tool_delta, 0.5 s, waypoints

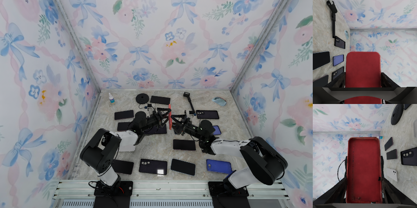R 88 671 421, -87 -1 50, -1 100 0, 72. L 70 670 465, 88 1 48, 1 -100 -1, 72. Camera 885, 0 78 63, 100 0 0

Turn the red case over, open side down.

R502500497500500500520 L500500500500500500459
